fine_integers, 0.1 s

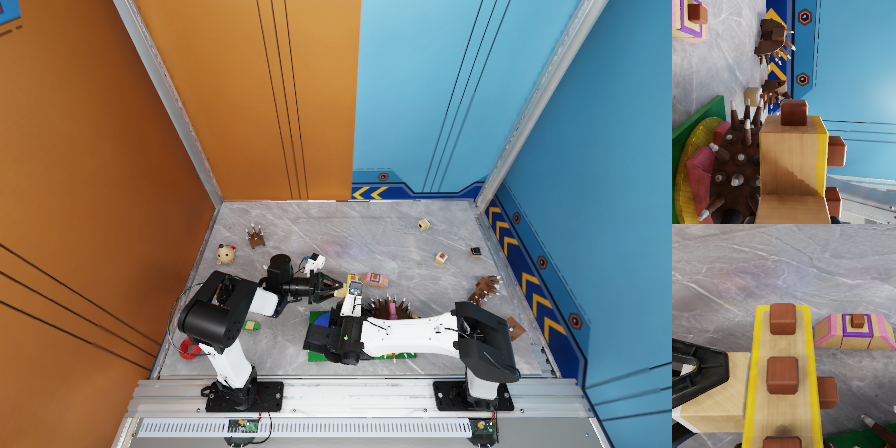R 214 20 136, 86 -8 -50, -15 -98 -9, 31. L 261 52 131, 3 -99 -12, 1 -12 99, 31. Camera -124 56 884, 65 0 -76, 0 -100 -1
21393,2046,13577,-27043,2724,-15680,3146,26102,5207,13094,16864,256,162,3143

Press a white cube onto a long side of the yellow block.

21212,2255,13941,-27015,2726,-15368,0,26327,5583,13395,16847,104,158,0
